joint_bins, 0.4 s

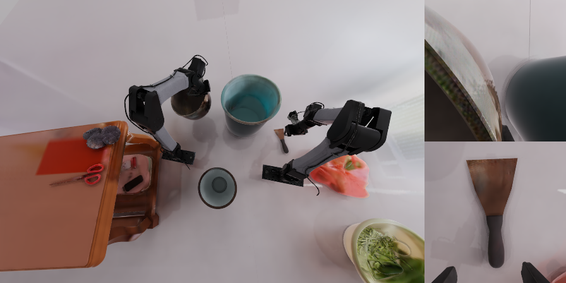R joints -14 110 50 -27 -2 -31, 289 -373 132, 6 3 -100, 28 -96 -1, 56. L joints -15 100 75 -39 4 -33, 405 198 302, 41 -16 -90, 24 -93 28, 7. Camera -81 0 916, 27 15 -95, 20 -98 -10

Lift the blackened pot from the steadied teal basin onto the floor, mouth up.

126 137 122 134 128 125 156 130 138 117 147 127 132 0
